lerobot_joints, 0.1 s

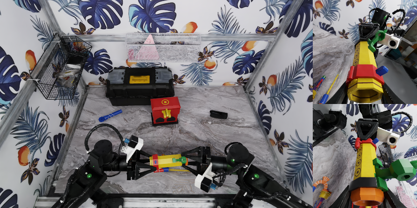R joints 44 35 24 4 -36 -70, 122 -48 263, 17 98 -12, 43 4 90, 48. L joints -31 32 23 -3 57 -16, 108 74 260, 3 -99 -12, -89 -8 44, 48. Camera -122 54 900, 63 1 -78, 1 -100 0
{"right_j1.pos": 44.2, "right_j2.pos": 35.3, "right_j3.pos": 23.6, "right_j4.pos": 3.6, "right_j5.pos": -35.6, "right_j6.pos": -70.2, "right_grip.pos": 52, "left_j1.pos": -31.2, "left_j2.pos": 32.0, "left_j3.pos": 23.1, "left_j4.pos": -3.4, "left_j5.pos": 57.0, "left_j6.pos": -16.0, "left_grip.pos": 52}

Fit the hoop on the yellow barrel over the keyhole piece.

{"right_j1.pos": 45.3, "right_j2.pos": 36.4, "right_j3.pos": 23.8, "right_j4.pos": 4.4, "right_j5.pos": -35.0, "right_j6.pos": -70.1, "right_grip.pos": 5, "left_j1.pos": -31.5, "left_j2.pos": 31.9, "left_j3.pos": 23.1, "left_j4.pos": -3.0, "left_j5.pos": 56.9, "left_j6.pos": -16.0, "left_grip.pos": 41}
